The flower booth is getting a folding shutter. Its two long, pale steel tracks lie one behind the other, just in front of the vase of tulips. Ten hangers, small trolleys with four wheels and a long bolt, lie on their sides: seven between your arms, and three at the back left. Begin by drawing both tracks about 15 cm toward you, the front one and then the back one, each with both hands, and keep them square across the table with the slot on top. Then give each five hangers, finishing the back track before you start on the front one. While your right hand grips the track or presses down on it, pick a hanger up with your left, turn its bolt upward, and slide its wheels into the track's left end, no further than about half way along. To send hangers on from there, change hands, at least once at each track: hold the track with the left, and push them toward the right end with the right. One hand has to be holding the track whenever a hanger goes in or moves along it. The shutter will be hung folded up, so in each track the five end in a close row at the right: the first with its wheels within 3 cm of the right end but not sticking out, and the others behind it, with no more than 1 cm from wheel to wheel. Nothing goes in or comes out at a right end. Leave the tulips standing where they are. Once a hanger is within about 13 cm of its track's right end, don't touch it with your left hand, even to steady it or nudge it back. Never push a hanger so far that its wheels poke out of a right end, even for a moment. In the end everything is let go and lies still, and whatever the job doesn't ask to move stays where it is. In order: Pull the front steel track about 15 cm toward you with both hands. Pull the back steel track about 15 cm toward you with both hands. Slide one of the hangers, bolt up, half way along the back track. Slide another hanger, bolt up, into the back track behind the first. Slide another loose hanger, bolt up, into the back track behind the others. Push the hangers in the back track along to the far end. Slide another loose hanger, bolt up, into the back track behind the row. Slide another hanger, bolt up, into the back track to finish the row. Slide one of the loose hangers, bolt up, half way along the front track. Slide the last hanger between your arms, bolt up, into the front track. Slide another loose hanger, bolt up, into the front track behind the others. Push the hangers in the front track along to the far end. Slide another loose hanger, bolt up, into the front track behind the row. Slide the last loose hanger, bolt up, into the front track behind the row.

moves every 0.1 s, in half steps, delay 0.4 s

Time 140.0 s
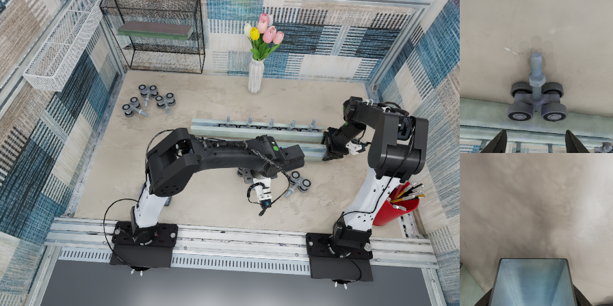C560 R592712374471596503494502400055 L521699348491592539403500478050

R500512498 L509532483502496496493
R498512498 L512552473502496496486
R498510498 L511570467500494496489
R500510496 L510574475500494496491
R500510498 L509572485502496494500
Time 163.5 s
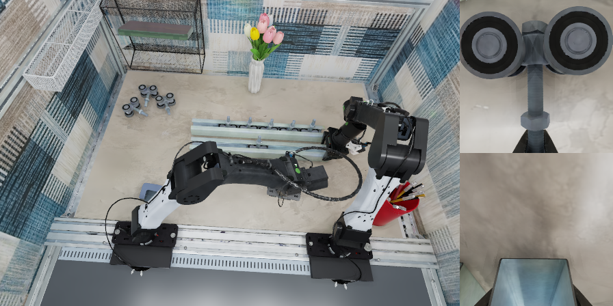C560 R592712374471596504494502400055 L545708336508594533598499480011

R502510496 L489514519514494503490
R502510496 L487512515512494505490
R500510496 L487512513510494505490
R502510496 L487512513510494505490
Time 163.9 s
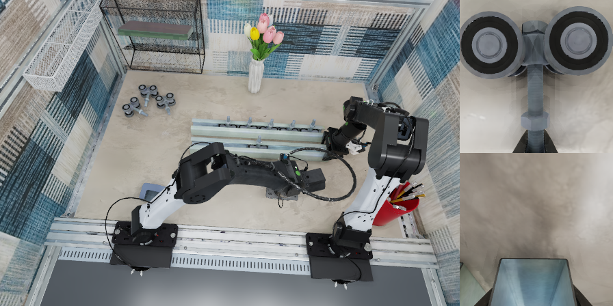C560 R592712374471596504494502400055 L544715338504594535600500490011

R502510496 L487512513510496505490
R502510496 L487510513510496505490
R502510496 L487510509508496505490
R502510496 L489508507506496506490
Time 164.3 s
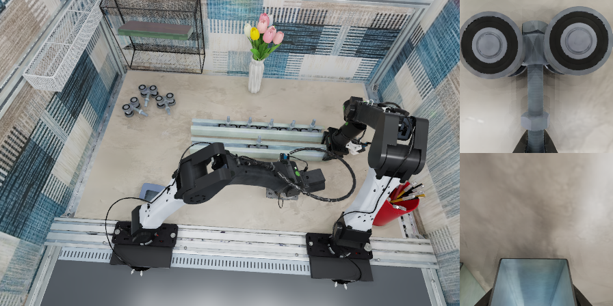C560 R592712374471596504494502400055 L544715339504593536600499491011

R502510496 L490506503
R500510496 L492504501
R500510496 L494502498
R502510496 L496502498
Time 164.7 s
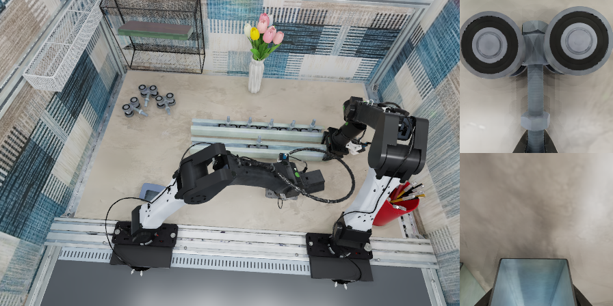C560 R592712374471596504494502400055 L544716340503592539600500492011

R502510496 L496502498
R502510496 L496502498
R502510496 L496502498
R502510496 L496502498
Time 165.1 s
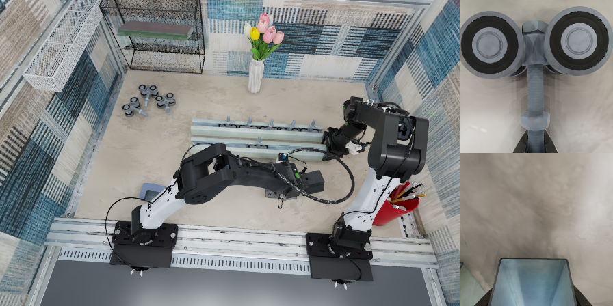C560 R592712374471596504494502400055 L543716341502591541600501494011

R502510496 L496502498
R502510496 L496502498
R502510496 L496502498
R500510496 L498502498
R502510496 L498502496
R502510496
R502510496
R500510496
R502510496
R502510496
R502510496 L498502498498500500514
R500510496 L498500498498500500511
R502510496 L497486492498500500524
R502510496 L503470486498500498514
R502510496 L506442477500508498508
R502510496 L512412469500514500500
R502510496 L520398472501548510500
R502510496 L523390480502580522500
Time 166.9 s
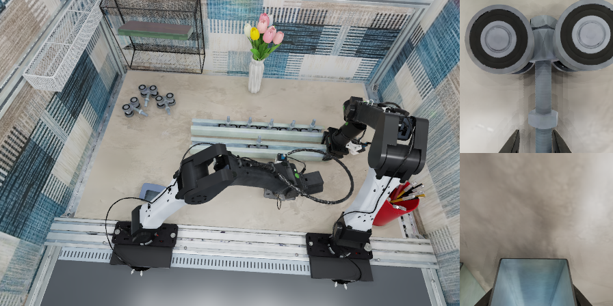C560 R592712374471596504494502400055 L541717341499591541600504494032

R502510496 L518402497501612536506
R502510496 L517416509502630548506
R500510496 L517428513502642554512
R500510496 L517432517502644554509
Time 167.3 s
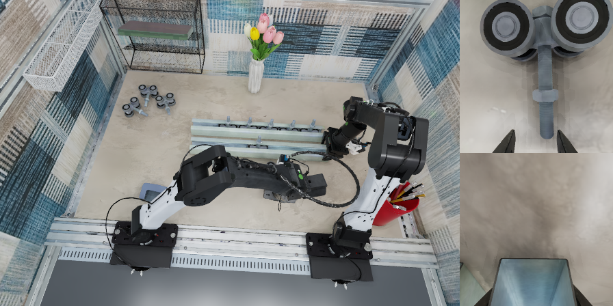C560 R592712374471596504494502400055 L540712337495592540598512484035

R502510496 L518438519502646554506
R502510496 L518440523502646554500
R502510496 L520442525502646554500
R502510496 L524444524502646552500
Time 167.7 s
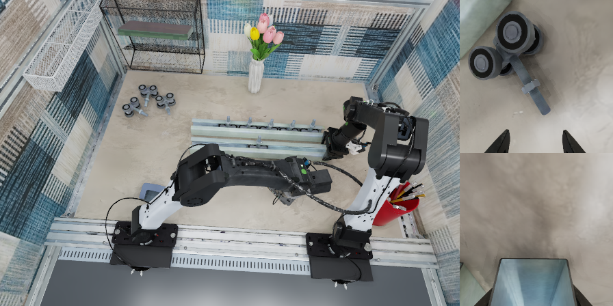C560 R592712374471596504494502400055 L541705337495591541566533433047

R502510496 L524450522502646552500
R502510496 L524456520502646552500
R502510496 L526458520502646552500
R502510496 L528460522500646552500
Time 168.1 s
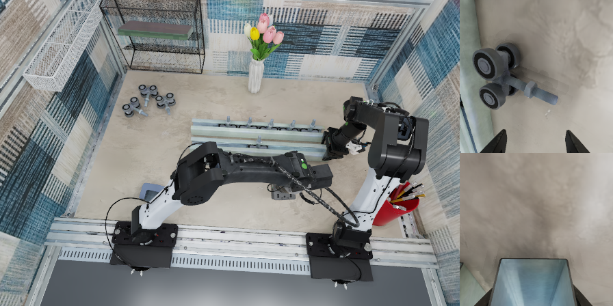C560 R592712374471596504494502400055 L540701340494591542496542409050

R502510496 L530462522500642550500
R500510496 L532466522500640548500
R500510496 L531478518501614536500
R502510496 L535488515500590524500
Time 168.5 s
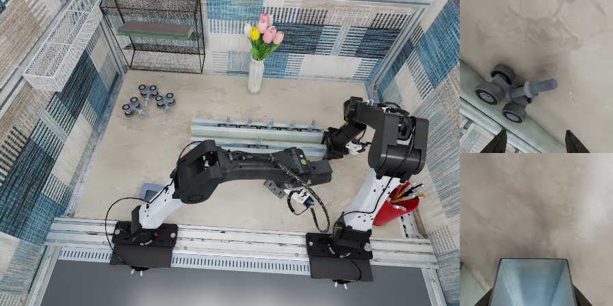C560 R592712374471596504494502400055 L539700343494590544428527436050

R502510496 L533494509501554508500
R502510496 L526500504500528498500
R502510496 L520500500498514494500
R502510496 L520496500497508492500
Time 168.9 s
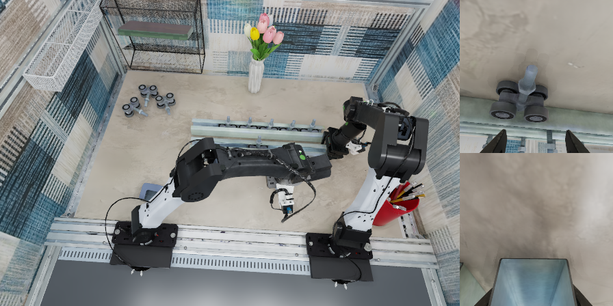C560 R592712374471596504494502400055 L540699346496590544401501489050

R502510496 L522492500497506490500
R502510496 L522492500497504488500
R502510496 L522492500497504488500
R502510496 L522492500497504488500
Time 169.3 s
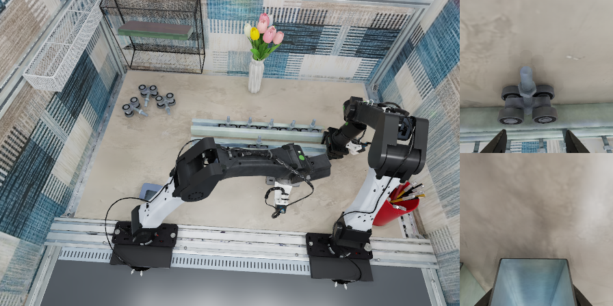C560 R592712374471596504494502400055 L541700346498589545400495504050

R500510496 L518492499497504490500
R500510496 L512494497497502492500
R502510496 L508494497498502494500
R502510496 L504492498
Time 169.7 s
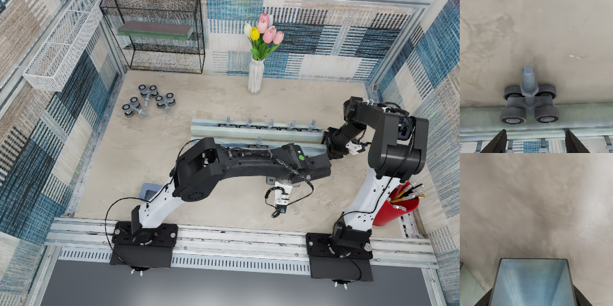C560 R592712374471596504494502400055 L541700347499589545400496505050

R502510496 L502490498
R502510496 L500490500
R502510496 L500490500
R502510496 L500488500
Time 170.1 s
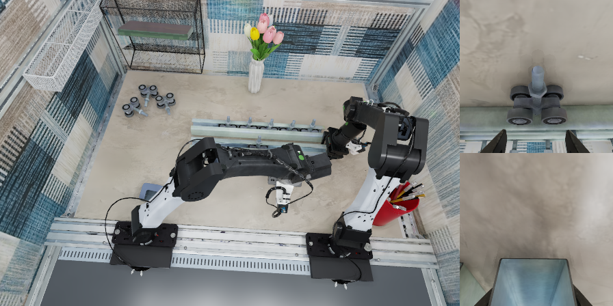C560 R592712374471596504494502400055 L543701347502589545400499507050

R502510496 L500490500
R502510496 L500494500
R502510496
R502510496
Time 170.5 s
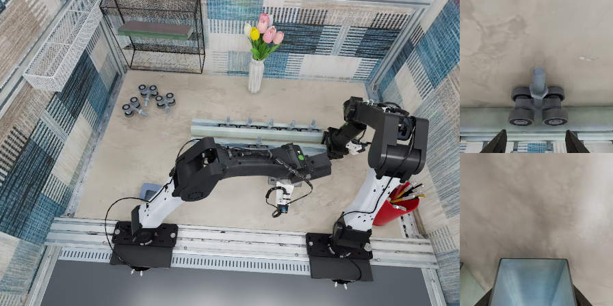C560 R592712374471596504494502400055 L543701347503590544400499507050

R500510496
R500510496 L502514496500500500493
R502510496 L503528492502500498493
R502510496 L503550486500500498485
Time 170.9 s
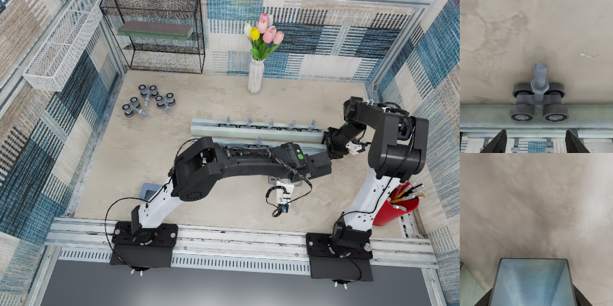C560 R592712374471596504494502400055 L543699347504590544400500507050

R502510496 L501560482502502496489
R502510496 L507562485502500494492
R502510496 L513560487502500494500
R502510496 L517544491502500494500
R502510496 L511542491
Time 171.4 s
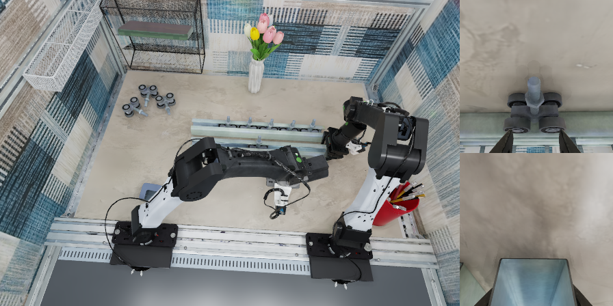C560 R592712374471596504494502400055 L542704346502590544400499507036

R502510496 L503540490
R502510496 L501534490
R502510496 L505526492
R500510496 L505524492
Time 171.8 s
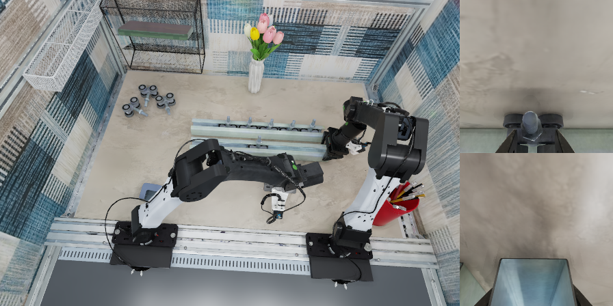C560 R592712374471596504494502400055 L541711345504590544400501508032

R500510496 L503524490
R502510496 L501524492
R502510496 L498522494
R502510496 L498514498
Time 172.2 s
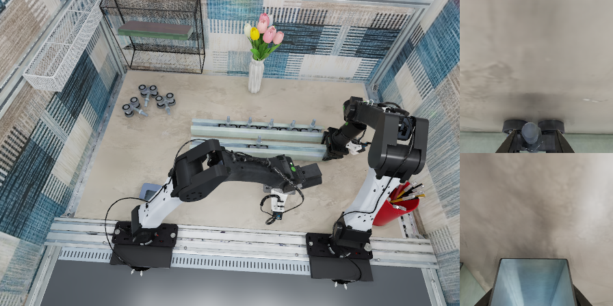C560 R592712374471596504494502400055 L542712345505589544400502508032

R502510496 L498506500
R502510496
R502510496
R502510496
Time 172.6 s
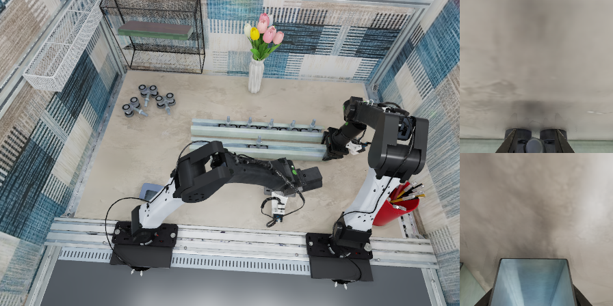C560 R592712374471596504494502400055 L542715344504590544400501508032

R502510496 L498500500500500502469
R500510496 L498500500500500502469
R500510496 L498500500500500502489
R502510496 L498500502500502502490
R502510496 L498500502500502502490
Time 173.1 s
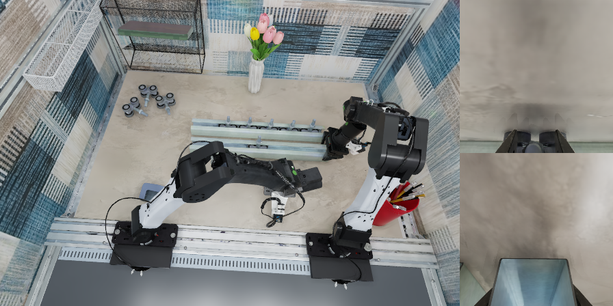C560 R592712374471596504494502400055 L542715344504590544400501507022

R502510496 L498498500500502502490
R502510496 L498476500
R502510496 L498452500
R502510496 L494418502500496498490
R502510496 L494386506502490494490
R502510496 L482370523502466472490
R500510496 L465360537502442450490
R500510496 L428364552501414430490
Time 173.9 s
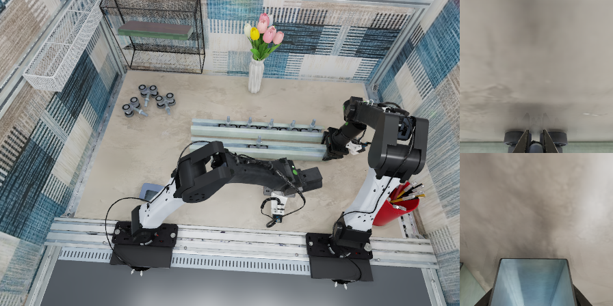C560 R592712374471596504494502400055 L541715343502591542400498508011

R502510496 L403374570500394418490
R502510496 L392390579501386412490
R502510496 L396402576503386409490
R502510496 L399408570505392407490
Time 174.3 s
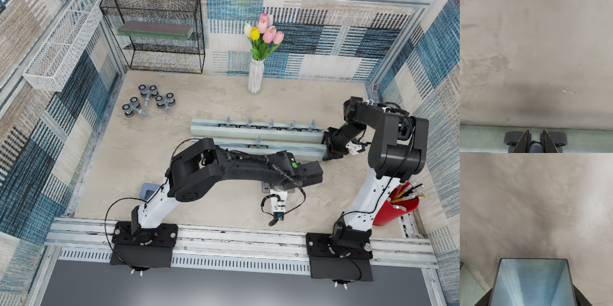C560 R592712374471596504494502400055 L538707342500592539400501498011

R502510496 L401408570507394405490
R502510496 L397410574509398405490
R500510496 L396412576513400405490
R502510496 L396416576515406405490
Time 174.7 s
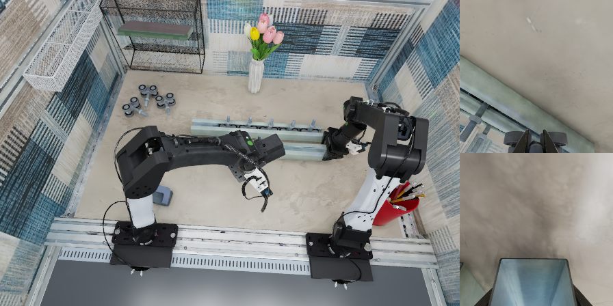C560 R592712374471596504494502400055 L512696351506592539424529442011

R502510496 L396418576517410406490
R502510496 L400422582523414404490
R502510496 L404422586527418404490
R502510496 L415426591534420401490
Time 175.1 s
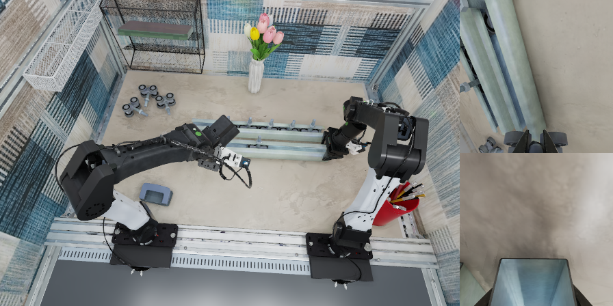C560 R592712374471596504494502400055 L488690359515589544479546414011

R502510496 L421424598542420400490
R500510496 L442430603550422400490
R500510496 L454430606557424403490
R502510496 L476430604561432413490
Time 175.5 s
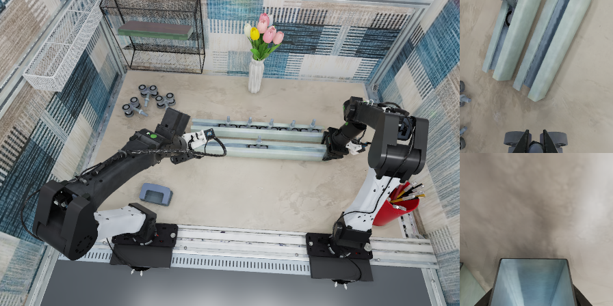C560 R592712374471596504494502400055 L467688366519583552535544417011

R502510496 L490426601564440421490
R502510496 L503430584558458443490
R502510496 L503432568549472462490
R502510496 L504422556546484476490
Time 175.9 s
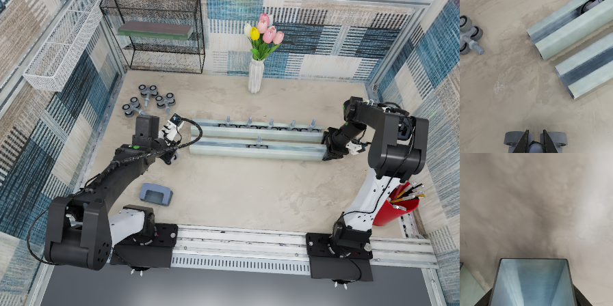C560 R592712374471596504494502400055 L451695374518573566586521454011

R502510496 L504420548541492485490
R502510496 L505422542539496489490
R502510496 L505422540537498491490
R500510496 L505422540538498493490
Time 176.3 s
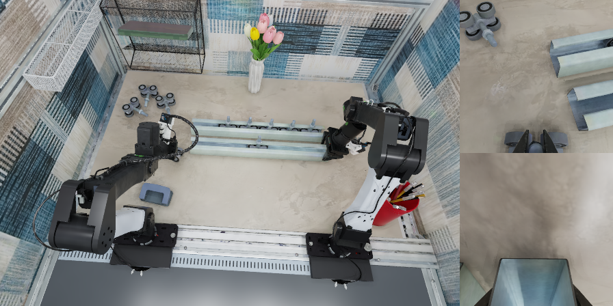C560 R592712374471596504494502400055 L450699379517564575597503475011

R500510496 L505422538536500493490
R502510496 L505424538536500495490
R502510496 L505428534534500495490
R502510496 L504436532530500496490
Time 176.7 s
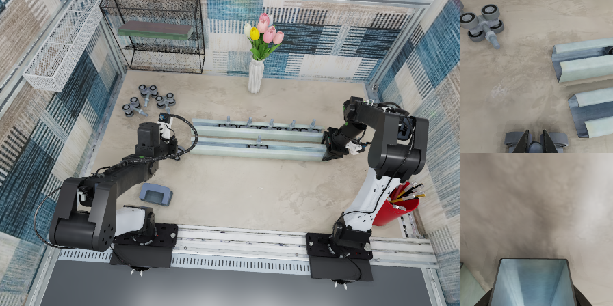C560 R592712374471596504494502400055 L450699380517562576598500478011

R502510496 L504450526524500496490
R502510496 L504464520516500499490
R502510496 L503474514512500499490
R502510496 L503482510508500499490
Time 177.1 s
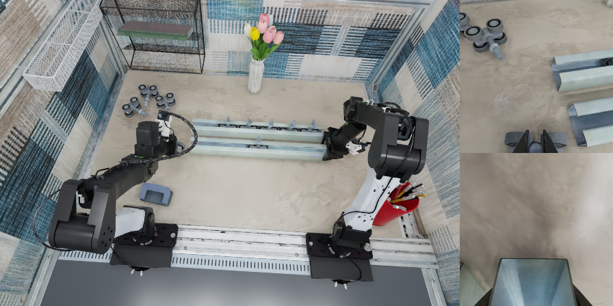C560 R592712374471596504494502400055 L450695382518557581598500478011

R502510496 L500486506
R500510496 L500492504
R500510496 L500496502
R502510496
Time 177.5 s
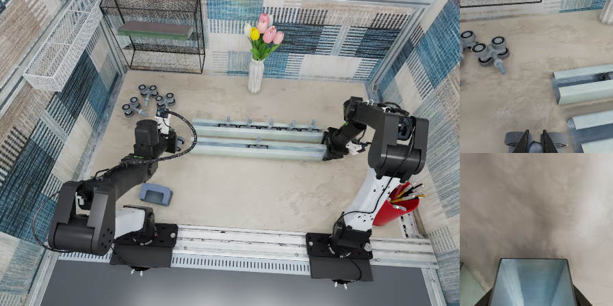C560 R592712374471596504494502400055 L450691384518551584598501478011

R502510496
R502510496
R502510496 L502502506504500498490
R502510496 L503508510508500497490
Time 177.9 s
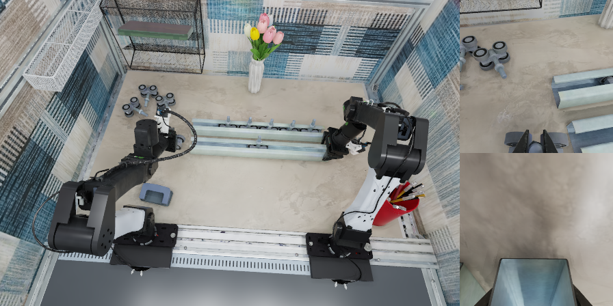C560 R592712374471596504494502400055 L450690385518549585598501478011

R502510496 L505520510508502495490
R502510496 L504540504506502496490
R502510496 L504556498
R500510496 L504556496
R500510496 L510544495500500498490
R502510496 L517532493500498498490
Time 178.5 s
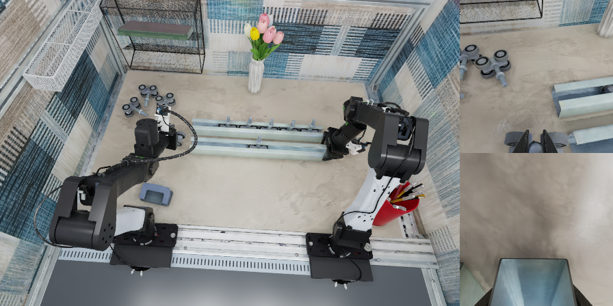C560 R592712374471596504494502400055 L451689387518545588598501479011

R502510496 L527522492
R502510496 L527520490
R502510496 L525522490494496500490
R502510496 L525522492494496498490
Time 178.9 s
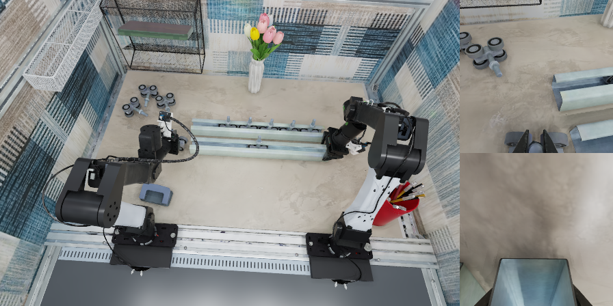C560 R592712374471596504494502400055 L452697387519545587598500478011

R502510496 L524518500496496498490
R502510496 L519514509496496496490
R502510496 L511510511498484496490
R502510496 L501508510498472498490
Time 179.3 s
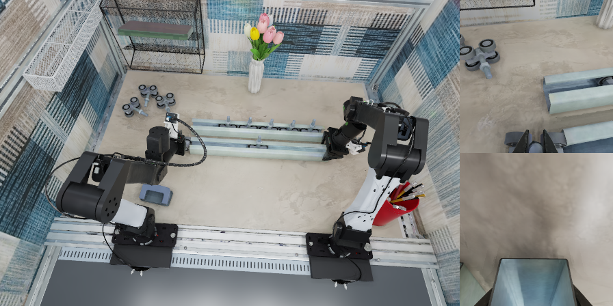C560 R592712374471596504494502400055 L457698387518545588598501479011

R502510496 L502504504500464500490
R502510496 L502502500500460498490
R502510496 L508504497500466500490
R502510496 L510506497498472500490
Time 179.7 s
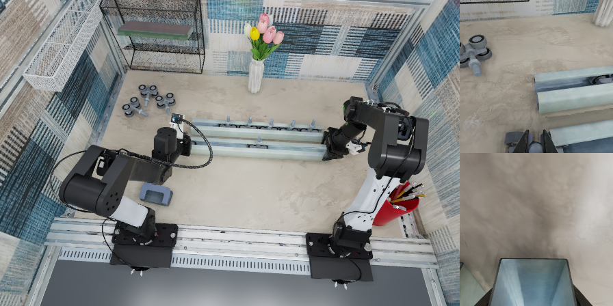C560 R592712374471596504494502400055 L461699387517546587598500481011

R502510496 L516508501498480500490
R502510496 L520508502496486502490
R502510496 L528504500498492502490
R502510496 L534500495498496502490
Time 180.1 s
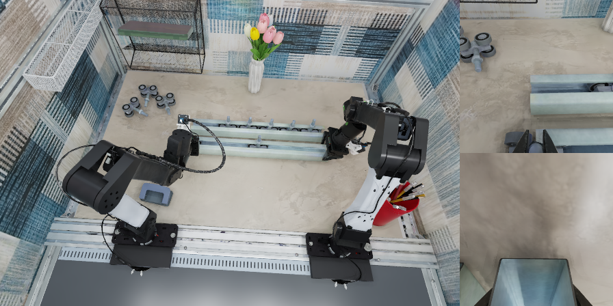C560 R592712374471596504493502400055 L466699386507545589600500493011

R502510496 L535496491498498502490
R502510496 L534494493498500502490
R502510496 L522494498
R502510496 L516494501
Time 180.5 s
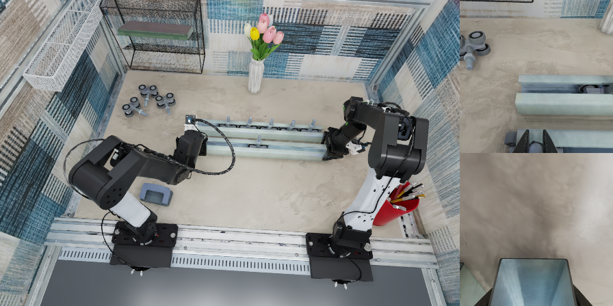C560 R592712374471596504494502400055 L472699386504545589600500495011

R502510496 L512494503
R502510496 L510494503
R502510496 L510494505
R502510496 L510494505
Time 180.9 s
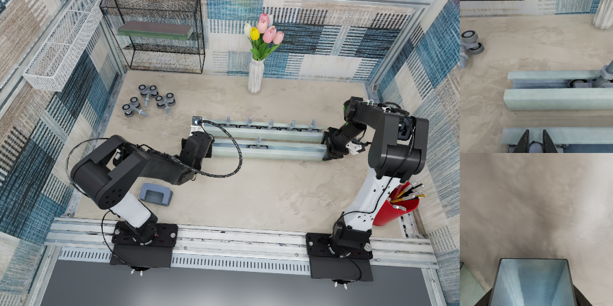C560 R592712374471596504495502400055 L475699384504547588600502494011

R502510496 L510494505
R502510496 L506494504
R502510496 L502494504
R502510496 L500494504
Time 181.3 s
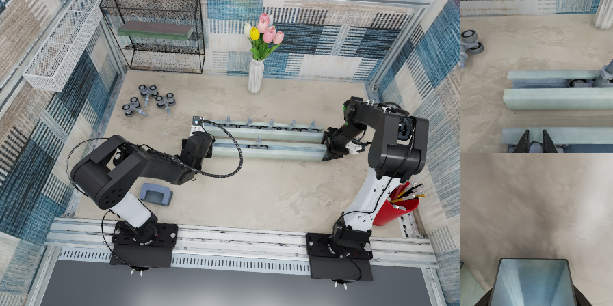C560 R592712374471596504495502400055 L476699384504547588600502494011

R502510496 L500494504
R502510496 L518494505504498496490
R502510496 L536494503503498492490
R502510496 L566492503505498492490
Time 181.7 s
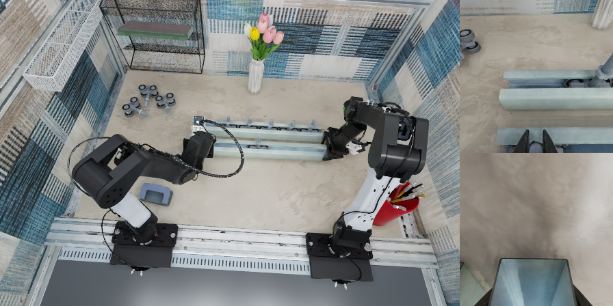C560 R592712374471596504495502400055 L477699384504547588600502494011

R502510496 L580492500505496492490
R502510496 L596492498504496494490
R502510496 L594492497504494494490
R502510496 L580494498502492498490
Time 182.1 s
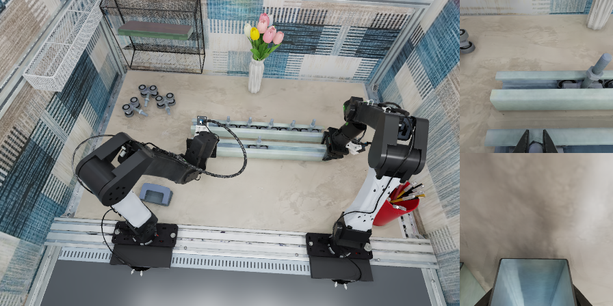C560 R592712374471596504495502400055 L481699384506547588600500494011

R502510496 L568496497502490500490
R502510496 L542498499502490504490
R502510496 L520500498502490506490
R502510496 L494500500501488510490
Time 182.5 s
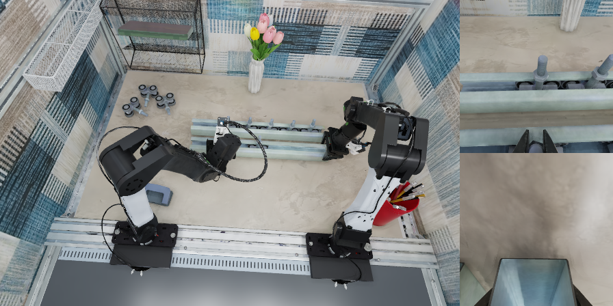C560 R592712374471595504494502400055 L499699383510546588599497490011

R502510496 L486502501501490510490
R502510496 L484502501501492510490
R502510496 L484502501503492508490
R502510496 L482502501503492508490
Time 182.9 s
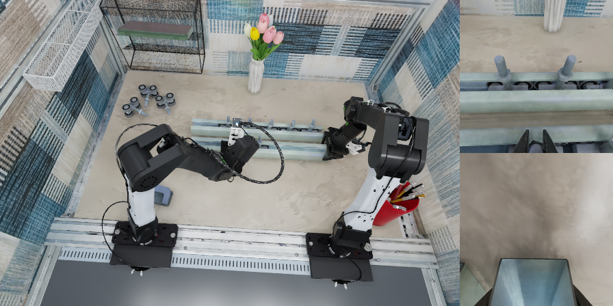C560 R592712374471595504494502400055 L509699383510546588600497491011

R502510496 L482502501503494508490
R502510496 L482502501501494508490
R502510496 L484502501501494508490
R502510496 L484502501500494506490
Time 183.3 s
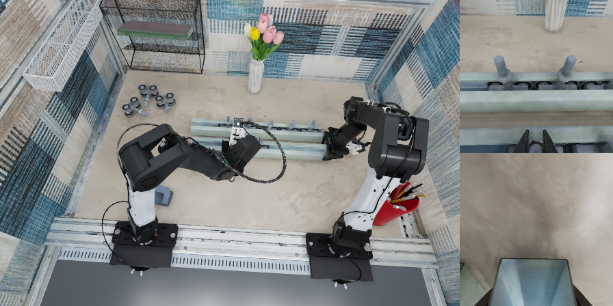C560 R592712374471595504494502400055 L509699383508546588600498492011

R502510496 L484502501500494506490
R502510496 L486502501500496506490
R502510496 L488502501500496506490
R502510496 L490502501
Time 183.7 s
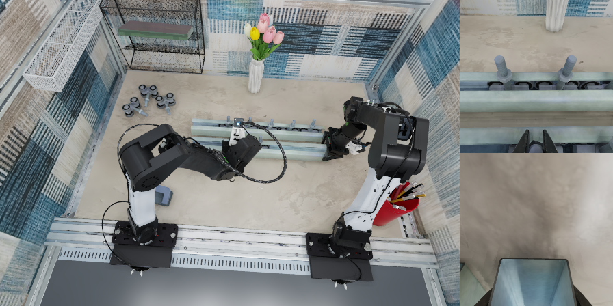C560 R592712374471595504494502400055 L509699383508546588600498492011

R502510496 L492502501
R502510496 L496502500
R502510496 L498504500
R502510496 L498504498
